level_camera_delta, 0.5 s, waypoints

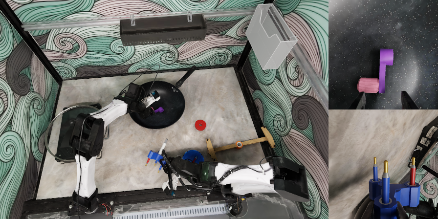R -23 867 251, -65 62 44, -71 -70 -6, 24. L -95 915 547, 49 82 30, 53 -1 -85, 43. Camera 968, -2 86 52, 100 3 0

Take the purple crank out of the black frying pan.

R500500500500500500476 L513493510505504497499
